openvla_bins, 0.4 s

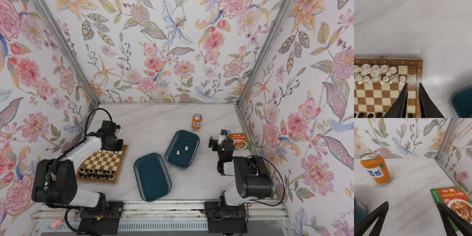R 261 123 925, 9 -51 86, 100 5 -8, 95. L -348 174 898, 1 34 94, 100 5 -3, 22. Camera 882, 1 -63 -77

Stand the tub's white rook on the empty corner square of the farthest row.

128 128 128 128 128 128 255 167 122 120 127 133 131 80
